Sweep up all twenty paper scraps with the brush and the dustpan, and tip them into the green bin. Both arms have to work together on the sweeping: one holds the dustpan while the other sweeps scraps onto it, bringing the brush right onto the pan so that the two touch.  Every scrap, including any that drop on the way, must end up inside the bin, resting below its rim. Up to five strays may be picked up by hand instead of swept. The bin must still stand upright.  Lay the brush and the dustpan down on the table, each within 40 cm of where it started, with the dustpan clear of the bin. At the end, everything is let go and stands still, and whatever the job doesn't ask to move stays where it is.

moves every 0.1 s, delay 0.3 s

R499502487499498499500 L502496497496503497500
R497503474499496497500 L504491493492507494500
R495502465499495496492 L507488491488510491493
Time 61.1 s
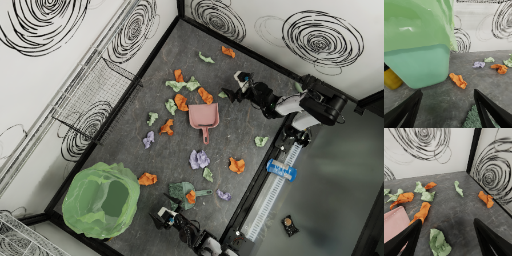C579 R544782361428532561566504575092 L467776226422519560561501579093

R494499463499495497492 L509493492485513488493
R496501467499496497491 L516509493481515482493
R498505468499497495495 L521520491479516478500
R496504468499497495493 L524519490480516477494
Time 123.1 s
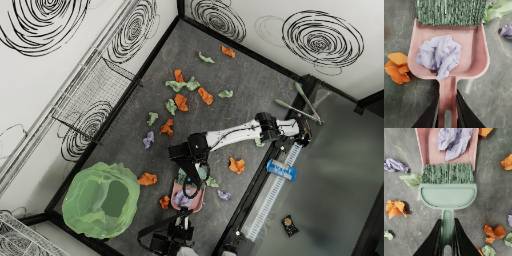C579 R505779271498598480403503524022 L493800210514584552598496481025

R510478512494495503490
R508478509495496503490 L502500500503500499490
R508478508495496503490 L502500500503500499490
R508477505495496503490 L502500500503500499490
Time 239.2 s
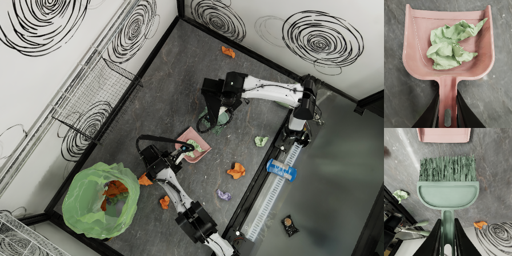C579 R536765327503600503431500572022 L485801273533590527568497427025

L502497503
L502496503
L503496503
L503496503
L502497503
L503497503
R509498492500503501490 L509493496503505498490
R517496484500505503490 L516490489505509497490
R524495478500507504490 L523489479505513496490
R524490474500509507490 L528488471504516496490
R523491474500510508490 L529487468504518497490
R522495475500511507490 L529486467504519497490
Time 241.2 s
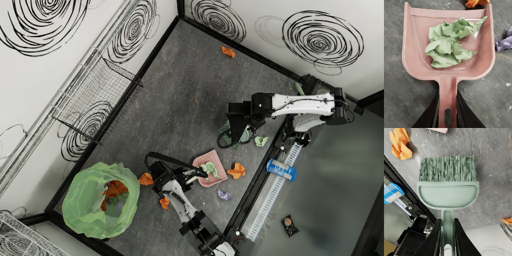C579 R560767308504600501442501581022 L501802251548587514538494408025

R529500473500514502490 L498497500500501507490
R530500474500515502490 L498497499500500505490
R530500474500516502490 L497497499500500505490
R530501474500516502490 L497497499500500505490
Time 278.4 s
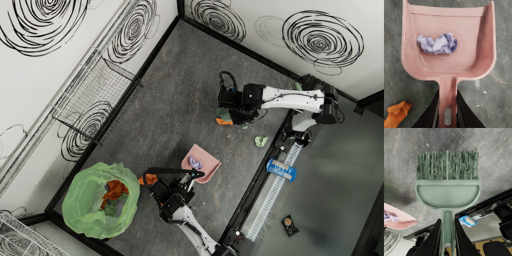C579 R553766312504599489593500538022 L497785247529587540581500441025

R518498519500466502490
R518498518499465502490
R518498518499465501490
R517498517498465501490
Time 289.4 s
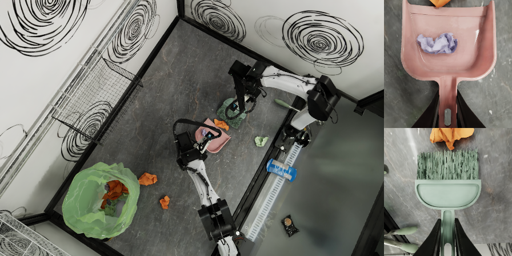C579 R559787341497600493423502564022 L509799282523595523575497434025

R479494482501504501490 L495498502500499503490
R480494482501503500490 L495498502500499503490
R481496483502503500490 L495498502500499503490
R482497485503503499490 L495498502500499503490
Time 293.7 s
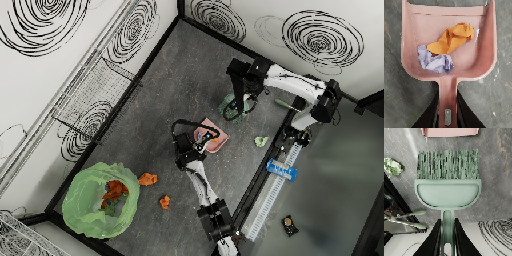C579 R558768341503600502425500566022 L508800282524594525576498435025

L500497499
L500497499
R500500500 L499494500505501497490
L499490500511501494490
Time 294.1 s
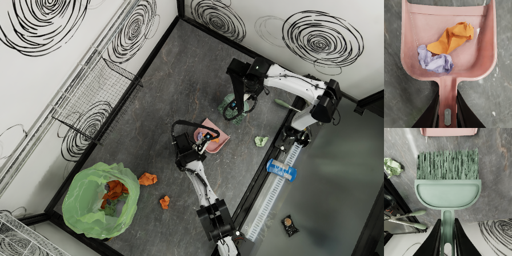C579 R558768341503600502425500566022 L508800282524594525576498434025

R500500501 L496483497514497491490
L494475497516494489490
L490464498516490490490
R499499501499500500490 L488454499516488492490
L491456504515490494490
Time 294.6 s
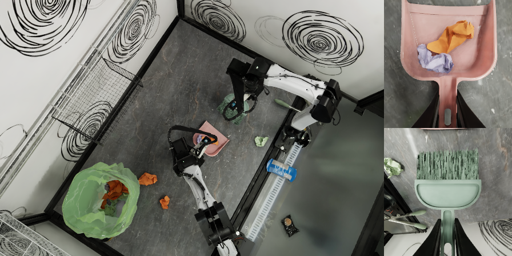C579 R558768341503600502425500566022 L507801277528592528576496436025

R491500492497505506490 L489455503513494498490
R482499484496509512490 L486457501512497500490
R482498483496509513490 L489465500510498500490
R479498482496512515490 L485461498509499502490
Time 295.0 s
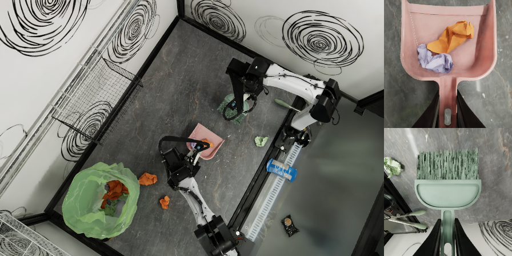C579 R558769341503600502425501566022 L502793272528588538583498444025

R476498482496514516490 L484458497508500504490
R475500482495515516490 L481455496508500505490
R472501481494516517490 L478449495508499507490
R470501481494517518490 L478446492507498507490
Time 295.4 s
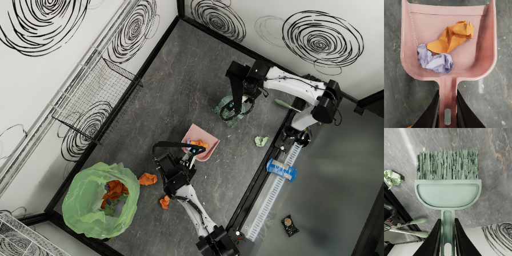C579 R556771338497600499429499570022 L497786269524587543585503447025

R470499482494516518490 L481449491506498506490
R468498482494516519490 L482450489504495504490
R466497483494517520490 L483451488503493502490
R466497483494516519490 L484452488503492501490
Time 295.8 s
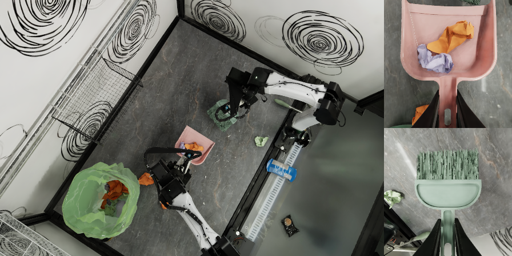C579 R550775333486599496441495580022 L491775264519587545585508448025

R464495483493517520490 L484450487505489499490
R462495483493517521490 L486448486506487498490
R463494484493517521490 L488449487507486496490
R463492485493517522490 L487448488509484496490
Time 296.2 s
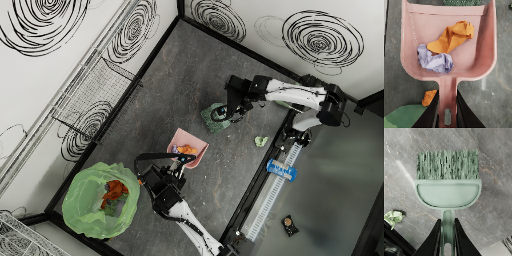C579 R545779328475597495453493588022 L485764259514588546588510454025

R461490486494517523490 L486448488510483495490
R463488488494516522490 L487451490510483494490
R462490488494516522490 L485450491512483495490
R461492489494517522490 L485451490513482495490
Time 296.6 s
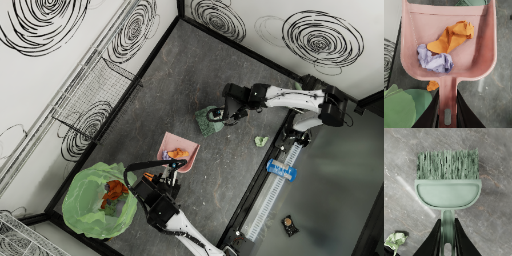C579 R539783323465593495467493594022 L479753253509587549594509467025

R463493490495516521490 L485454490513483496490
R461497489495517520490 L482454489514483498490
R459503489495519519490 L480453488514483500490
R460507488495519518490 L480455488514484501490
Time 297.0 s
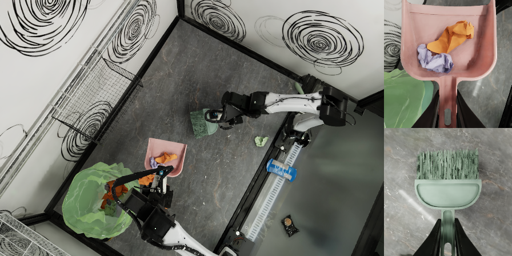C579 R534787318455589496481495598022 L473743246502585553599507486025

R463509489496519516490 L476457486512484503490
R462507491497519517490 L474460484510485505490
R461506492497518517490 L472462483509485507490
R467505496498514515490 L468467481506485508490
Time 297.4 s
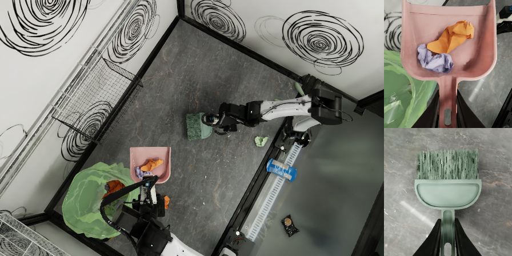C579 R529794313449586499494497600022 L465735239492582557600506504025

R472502500498510514490 L465472479504485508490
R476499502499507514490 L462474478503484509490
R481495502499505512525 L460479476501484510490
R484492501499503510525 L459482475498484511490
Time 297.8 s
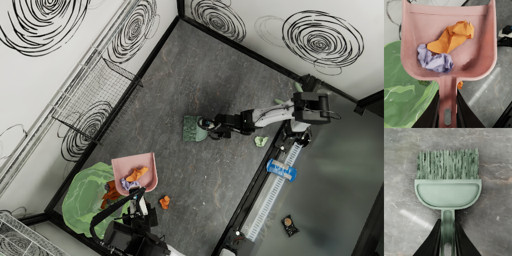C579 R525803310446584505507498600022 L457728231480579558597510520025

R487492500499503508521 L467483484499489510490
R489492500499502507500 L467481484498489512490
R489492500499502506500 L467481483497489513490
R489492500499502506500 L463481479495488514490
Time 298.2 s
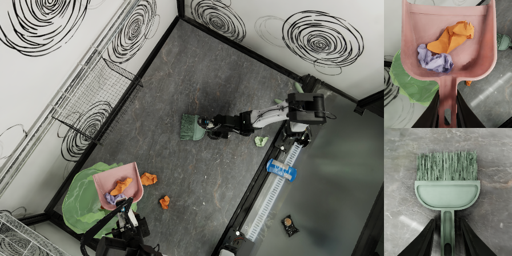C579 R522804310442581507510499599045 L449724222467579551593517533025

R489492500499502506500 L460480478493487516490
R487477499499502508500 L462481480492488516490
R485462499499502510500 L464481483492488516490
R484458499499502511500 L469481488495491514490
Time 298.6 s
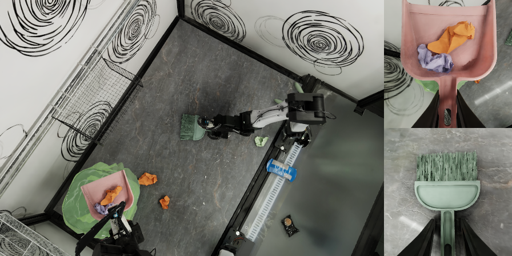C579 R522804310441581507510499599046 L443723215457581541588526540025

R483451498500500511500 L467479488492490516490
R484450497500498509500 L466477488489488517490
R488456498500494505500 L465475488486487519490
R491461498501492502500 L466473489484487520490
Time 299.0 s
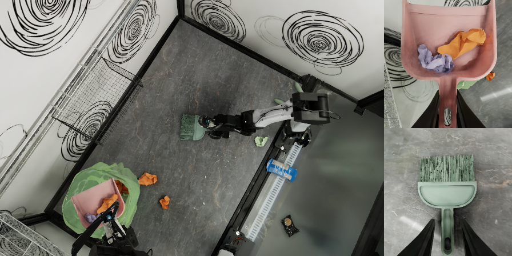C579 R522800310441580507510499599046 L437723209449582528582536544025

R493470497502488498500 L471471494483489521490
R495476496502487495500 L473468497482491522490
R496482496502485493500 L476464501482493523490
R498488495502484491500 L478462505482495523490
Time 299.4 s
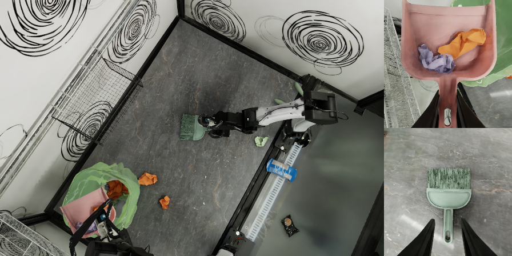C579 R522792310441581505506498600046 L432721203440580507574551544025

R499490495503484491500 L481460508482498522490
R500489495503484491500 L483460509482500521490
R500485495503484492500 L486458510482502520490
R499482496502484493500 L488457511482503520490
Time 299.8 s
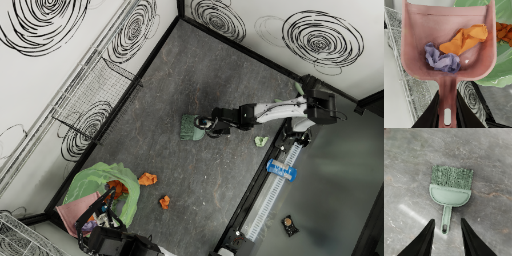C579 R522789310450586501492494600046 L430717203431572490566568531025

R500482496502484492500 L490456512482504519490
R501484496502484492500 L492456513483504519490
R502484497502485492500 L493457513482504518490
R503485498502486492500 L495458513482504517490
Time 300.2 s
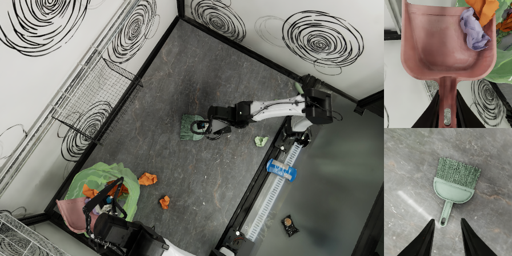C579 R523787309460592498477492597046 L428711206424561479561579510025

R504480503501490496500 L495460514481503516490
R504475508500494499500 L495462514481502515490
R509477515499502502500 L496464515481501514490
R510477520497509505500 L497466516481500513490
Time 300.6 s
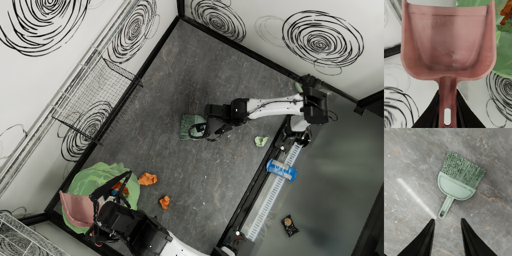C579 R524784309469595497464492593046 L428707209419552473556582488025

R510476526497513508500 L496472512488499512490
R511478529496515509500 L495479509495498510490
R508482524496514508500 L500480507507499511490
R504485518496512507500 L506477509516501513490
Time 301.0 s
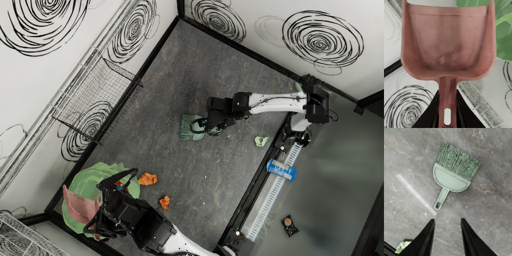C579 R528781316472596498466492594046 L428700213414539467550578462025

R503485516496512508500 L514477513524503515490
R504484519496513508500 L522471515530505517490
R506482524496514509500 L531468517534506517490
R506480528497516510500 L535469520536507516490
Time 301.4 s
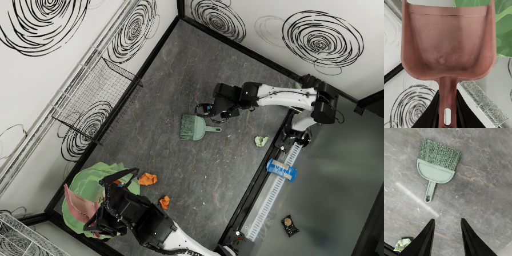C579 R533778326469595501480492598046 L428701214414537465549576458025

R508481529497517510500 L538478523536508511490
R508481530497517510500 L538487525536509506490
R507479532497517510500 L536495525535508501490
R506478533497517511500 L536503524533506497490
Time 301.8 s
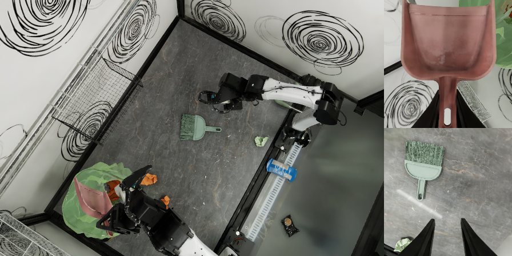C579 R537776335467594504495494600046 L439700217410537478542586471025

R505475533498517511500 L534512523531504493490
R504472534498517512500 L533518522529503490490
R499472524499513511500 L524512516524502492490
R493474514501507511500 L522514515521501491490
